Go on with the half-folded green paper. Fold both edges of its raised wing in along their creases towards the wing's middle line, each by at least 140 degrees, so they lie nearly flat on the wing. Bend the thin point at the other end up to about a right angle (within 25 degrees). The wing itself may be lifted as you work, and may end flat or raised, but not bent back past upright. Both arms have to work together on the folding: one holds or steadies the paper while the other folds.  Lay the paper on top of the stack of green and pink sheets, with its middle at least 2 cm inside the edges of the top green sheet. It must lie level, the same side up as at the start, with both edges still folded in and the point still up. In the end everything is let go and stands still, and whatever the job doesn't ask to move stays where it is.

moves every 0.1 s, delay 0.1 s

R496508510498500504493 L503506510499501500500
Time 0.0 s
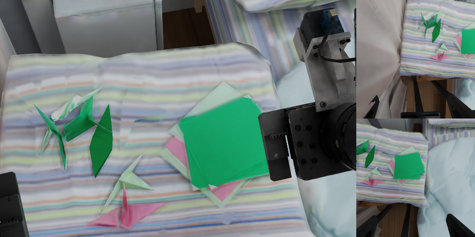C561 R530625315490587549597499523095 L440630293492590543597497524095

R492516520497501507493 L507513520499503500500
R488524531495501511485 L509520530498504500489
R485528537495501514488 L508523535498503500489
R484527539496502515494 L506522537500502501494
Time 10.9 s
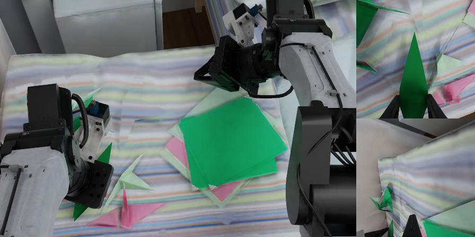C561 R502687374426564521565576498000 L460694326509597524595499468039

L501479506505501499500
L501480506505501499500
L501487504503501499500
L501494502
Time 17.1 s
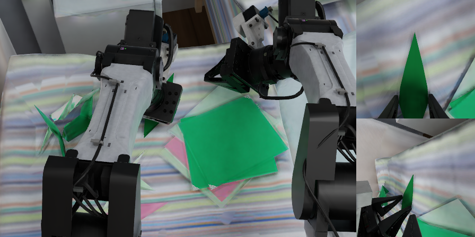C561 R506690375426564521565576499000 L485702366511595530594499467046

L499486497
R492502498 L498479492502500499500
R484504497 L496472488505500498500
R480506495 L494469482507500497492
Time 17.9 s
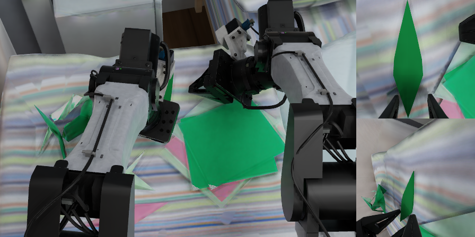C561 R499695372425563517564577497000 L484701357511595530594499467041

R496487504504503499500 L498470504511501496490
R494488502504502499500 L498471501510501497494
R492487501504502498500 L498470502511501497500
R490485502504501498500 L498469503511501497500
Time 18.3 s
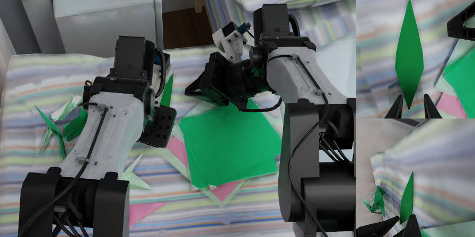C561 R498696372425563518564577496000 L483701355512594533595499468031

R491484502504502498500 L497469503511501496500
R495482504505502498500 L498470506510501497500
R498483504505502498500 L499471508509502497500
R501482504505502498500 L501472510509502497500
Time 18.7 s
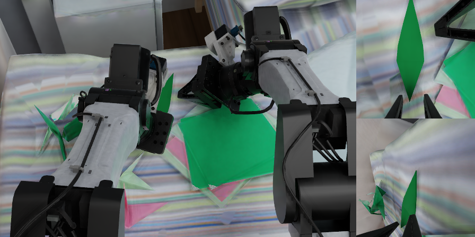C561 R495697371424563517563577496000 L482700353513592536595500468030

R501482504505502498500 L501473508508502497500
R501482503504502498500 L500473507507502498500
R501482503504502498500 L500473507507501498500
R500483503504502498500 L500475507506501498500
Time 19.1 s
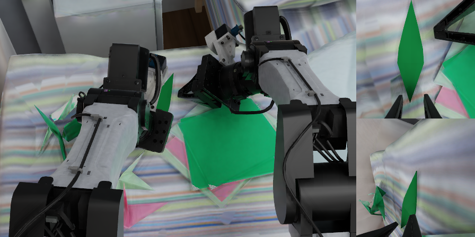C561 R495697371425563518564577496000 L482698354514591538595499468030

R500488503503501499500 L501483505504501499500
R499496501 L501494502
R500504500
R500505499
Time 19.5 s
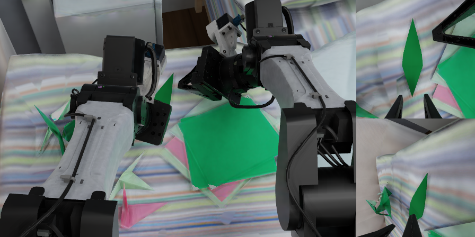C561 R495692372426563522565576499000 L482692355515589542594500467030

R500505499
R500505499
R500505499
R500504499 L500502501
R500504499 L500503500
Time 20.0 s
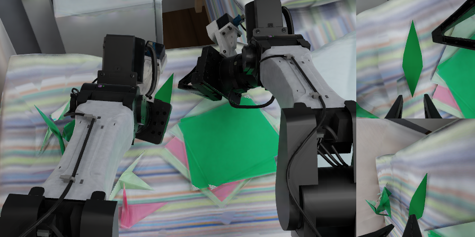C561 R495692372426563522565576499000 L482692356515589543594500467030

R500504499 L500504499
R500504499 L500505498
R500504499 L500505498
R500504499 L500505498
R500504499 L500505498
R500504499 L500505498
R500503499 L500505499
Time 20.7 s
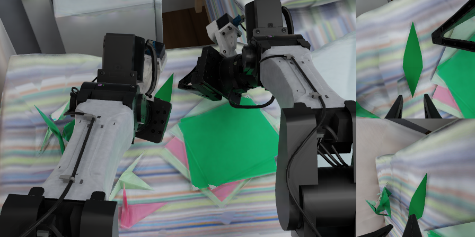C561 R495692372426563522565576498000 L482691356515589543594500467030

R500502499 L500504499
L500503499
hold
hold
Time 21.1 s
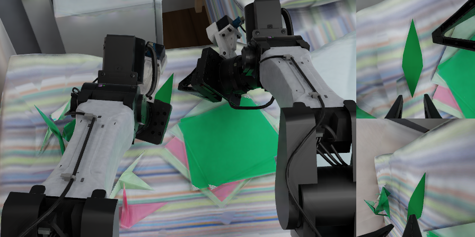C561 R495693372426564521565576498000 L482693355515589542594499467030

hold
R494499499500500500516 L499502499
R488499498500500500516 L498506498501500500500
R479501496500500500529 L497510498
R474503496501500500518 L497514497502500499500
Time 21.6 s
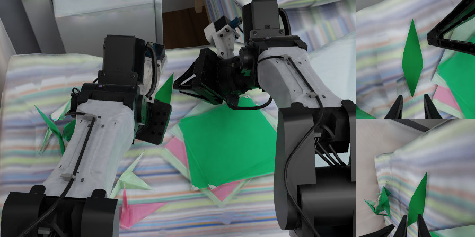C561 R494693372426564521565576498016 L482693355515589542594499467030

R480500498501501500510 L497511499
R488501503503502500500 L497509501504500499500
R495502506504503499500 L497507504504500499500
R498505506503503499500 L498507503504500499500
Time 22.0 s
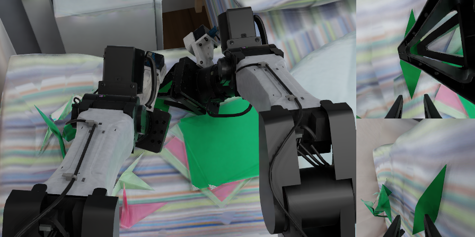C561 R485696369425563517564577498033 L481697354515589542594499467030

R499506506503502499500 L498506503503500499500
R499504506503502499500 L498506502
R499507504 L498506502
R499510502 L498507501
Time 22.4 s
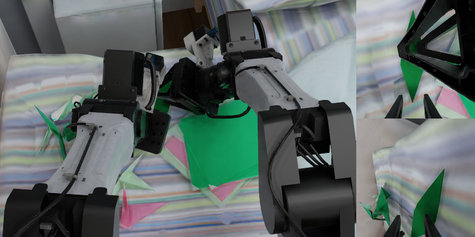C561 R485697370425563520564577499033 L481698355515589544595500467030

R499513502 L498509500
R500513502 L498510499501500499500
R500510502 L498508499
R500509501 L498506499
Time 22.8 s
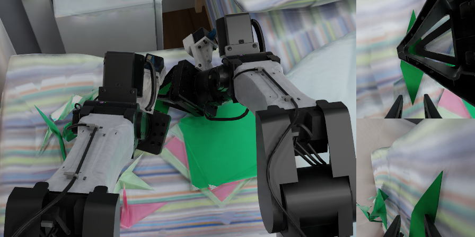C561 R485698370425563520564577499033 L481699355515588544595500467030

R501509500 L498504500
R501509500 L498504500
R501509500 L498504499
R501509500 L499503499
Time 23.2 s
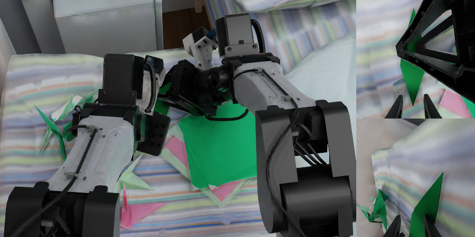C561 R485698370425562521564577500033 L481700355515588545595500468030

R501509499
R501509499
R501508498
R501508498
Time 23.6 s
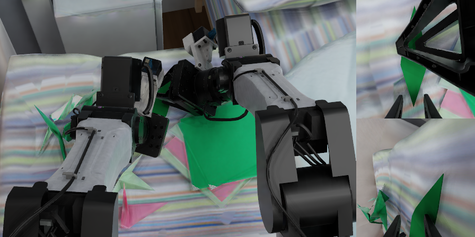C561 R485698371424562522563577500033 L481700355516588545595500468030

R501508498
R501508498
R501508498 L500502500
R501508498 L499504500
R501508498 L499506500
R501508498 L499507499
R501508498 L499508500
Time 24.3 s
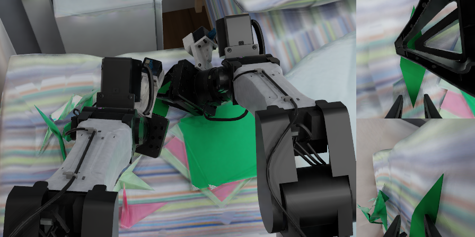C561 R485698371424562522563577500033 L481701355516588545594500467030

R501508498 L499507500
R501508498 L499507501
R501508498 L499508500
R501508498 L499508499
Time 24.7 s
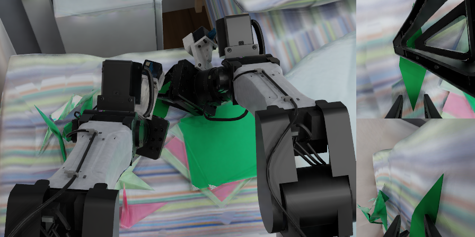C561 R485698371424562522563577500033 L481702355516587546594500467030

R501508498 L499507498
R501508498 L500500500500500500500
R501508498
R501508498
R501508498
R501508498 L500500500500500500495
R501508498 L500500500500500500495
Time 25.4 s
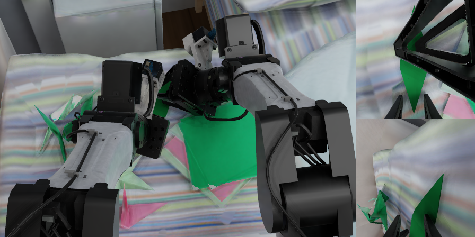C561 R485698371424562522563577500033 L481702355516587547594500467029

R501508498 L500500500500500500495
R501508498 L500500500500500500495
R501508498 L500500500500500500495
R501508498 L500500500500500500495
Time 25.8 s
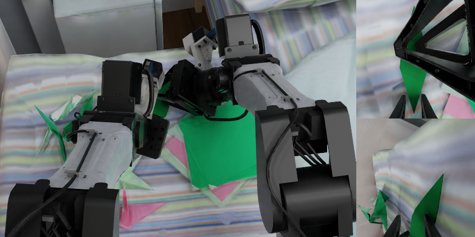C561 R485698371424562522563577500033 L481702355516587547594500467023

R501508498 L500500500500500500495
R501508498 L500500500500500500495
R501508498 L500500500500500500495
R501508498 L500500500500500500495
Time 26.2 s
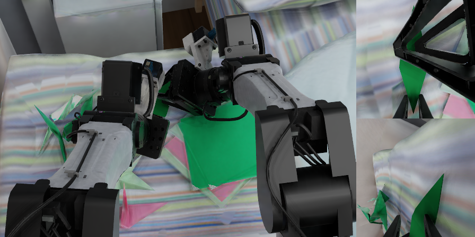C561 R485698371424562522563578500033 L481702355516587547594500467016

R501508497 L499500500500500500495
R502508498 L499500500500500500495
R501508497 L500500500500500500509
R501508497 L501496502
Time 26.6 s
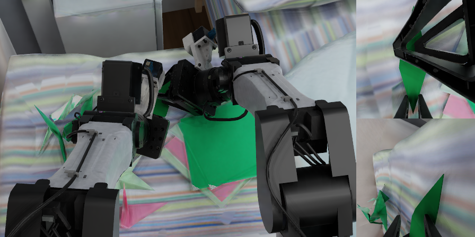C561 R485698371424562522563578500033 L481702355517587547594500467015

R502508498 L501492504
R502508498 L502489506
R502508498 L502486508
R501508498 L503484510
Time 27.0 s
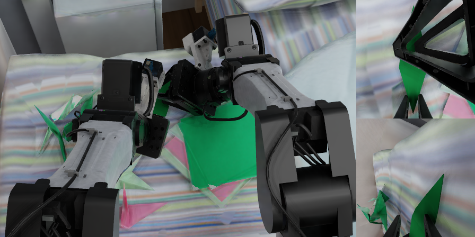C561 R485698371424562522563578500033 L481702355516587546594500467015

R501508497 L504481512
R502508497 L505480515
R502508497 L506479517503500500500
R502508497497500498500 L506480516504500500500
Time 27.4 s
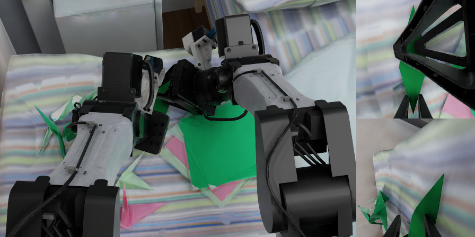C561 R484698371424561522563578501033 L481701356516589543594499467015

R502508496497500498500 L505481515505500500500
R502508495497500498500 L504482515506499500500
R502508495496500498500 L503483515506499500500
R502508495496500498500 L503483515507499500500
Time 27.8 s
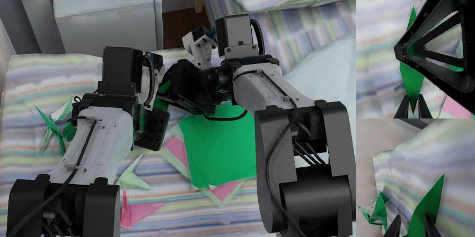C561 R484698371424561523563578501033 L481700356516589542594498467015

R502508495497500498500 L503484515507499500500
R502508495497500498500 L503485514507499500500
R502508495496500498500 L503486513506500499500
R502508494496500499500 L503488511505500499500
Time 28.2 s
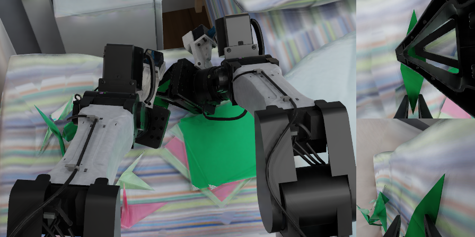C561 R484698372424561524563577502033 L481699357515589543594499467015

R502508493495500499500 L503490509505500499500
R502508492495500499500 L502494506503500499500
R502508491494500499500 L501497503
R502508491494500499500 L501498501
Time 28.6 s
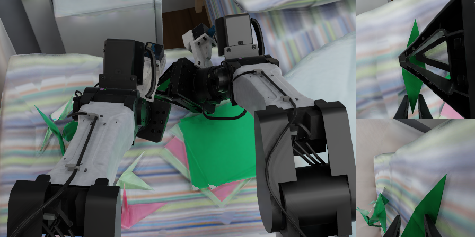C561 R484698373425561524563577503033 L482697360516588546594500467015

R502508491494500499500
R502507491495500499500
R502507492495500499500
R502507492495500499500
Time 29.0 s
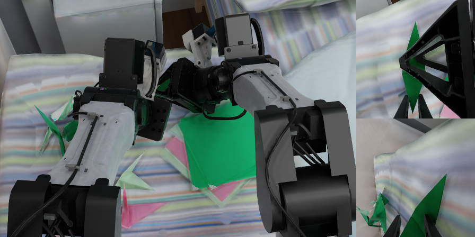C561 R484698373425561524563577503033 L482697360516587546594500467015

R502507492495500499500
R502507492495500499500 L500500498
R501507492495500499500 L500501498
R501507492495500499500 L500501497
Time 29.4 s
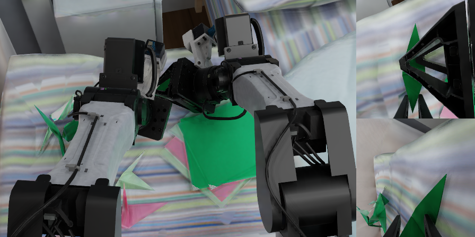C561 R484698373425561524563577503033 L482696361516587547594500467015

R501507492495500499500 L499501497
R502507492495500499500 L499502496
R502507492495500499500 L499502496
R501507492495500499500 L499502496
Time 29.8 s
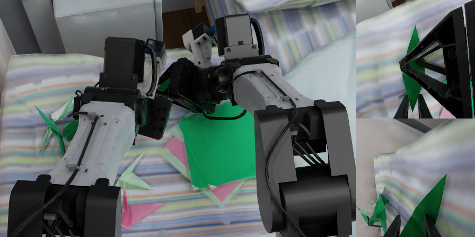C561 R484698373425561524563577503033 L482696361516586548594500467015

R501507492495500499500 L499502495
R502507492495500499500 L498503495
R502507492495500499500 L498504493497499501500
R501507492495500499500 L498504493497499501500
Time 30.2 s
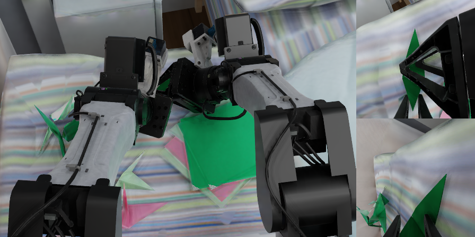C561 R484698373425561524563577503033 L483696362517586549594501467015

R501507492495500499500 L498504493497500501500
R502507492495500499500 L498504493497500500514
R502507492495500499500 L498504493497500500510
R501507492495500499500 L499504493
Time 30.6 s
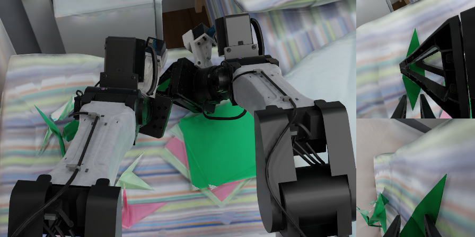C561 R484698373425561524563577503033 L482696362516586549594501467023

R501507492495500499500 L500502495
R501507492495500499500 L500500497
R502507492495500499500 L500498500
R502507492495500499500 L500498500
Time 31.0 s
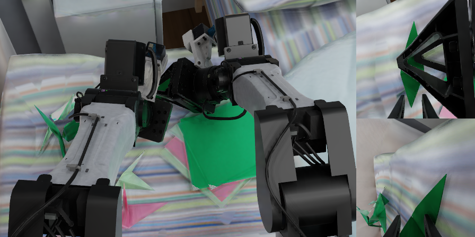C561 R484698373425561524563577503033 L482697360516587546594500467025

R501507492495500499500 L500501502505501498500
R501507492495500499500 L501504504509501497500
R502507492495500499500 L501503506509501497500
R502507492495500499500 L502499514513502496500
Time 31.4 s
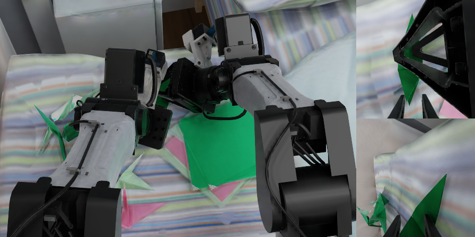C561 R484698373425561524563577503033 L482700357517587547594500467025

R502507492495500499500 L502495519515502495500
R501507492495500499500 L502495518515502495500
R501507492495500499500 L502494519516502494500
R501507492495500499500 L503495520516502494500
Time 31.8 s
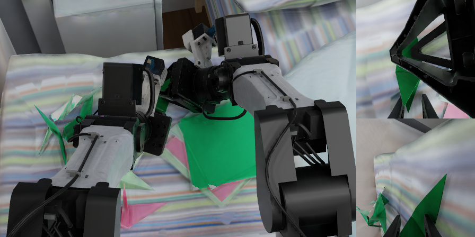C561 R484698373425561524563577503033 L483702359520582554594500466025

R501507492495500499500 L503495519515502494500
R502507492495500499500 L503496516512502496500
R502507492495500499500 L503496514508502497500
R501507492495500499500 L502497511506501498500
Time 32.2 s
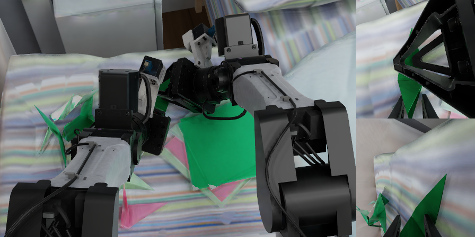C561 R484698373425561524563577503033 L483701361523575561594500465025

R501507492495500499500 L501499508504501498500
R502507492495500499500 L500500507503501498500
R501507492495500499500 L500501506503501498500
R501507492495500499500 L500502505
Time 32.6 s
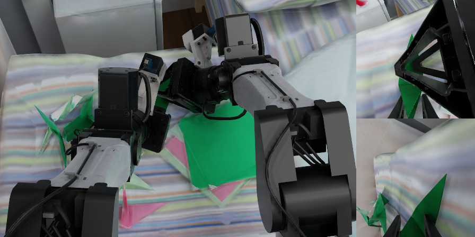C561 R484698373425561524563577503033 L484700363524573564593500464025

R502507492495500499500 L500504504
R501507492495500499500 L500506501
R501507492495500499500 L500508500
R502507492495500499500 L499508499
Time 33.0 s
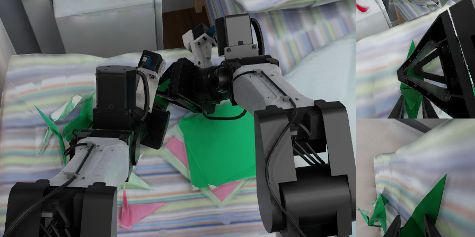C561 R484698373425561524563577503033 L484699364525571566593500464025

R502507492495500499500 L499505499
R502507492495500499500
R501507492495500499500
R502507492495500499500
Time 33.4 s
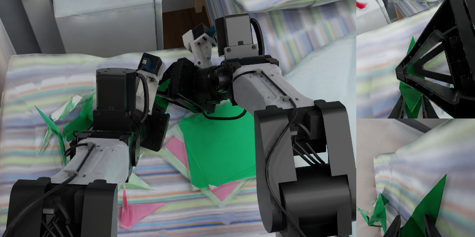C561 R484698373425561524563577503033 L483701364525572565593500464025

R502507492495500499500 L500499503
R502507492495500499500 L501499505500499500500
R502507492495500499500 L502499508
R501507492495500499500 L502499510
R501507492495500499500 L503499510
R501507492495500499500 L504498510
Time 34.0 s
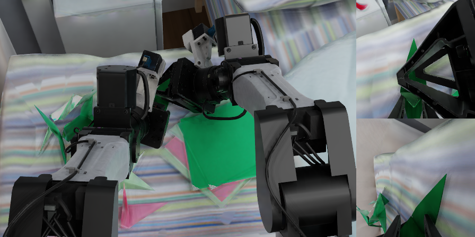C561 R484698373425561524563577503033 L484701366525572565593499464025

R502507492495500499500 L503496508
R502507492495500499500 L502494507
R501507492495500499500 L501488505
R501507492495500499500 L501484504
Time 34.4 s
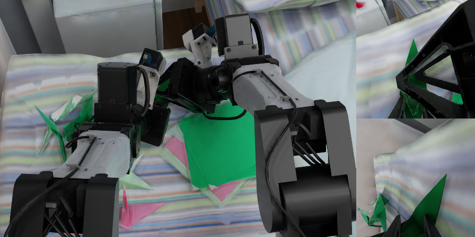C561 R484698373425561524563577503033 L484701366526573563593499464025

R502507492495500499500 L501479504
R502507492495500499500 L501475504
R501507492495500499500 L501476503
R501507492495500499500 L501477503
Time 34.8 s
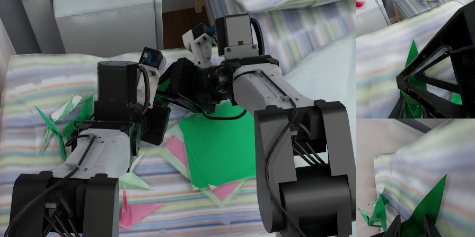C561 R484698373425561524563577503033 L484701366526573563593498464025

R501507492495500499500 L501477503502498501500
R502507492495500499500 L501477504503498501500
R502507492495500499500 L501477504503498501500
R502507492495500499500 L500478504503499500500
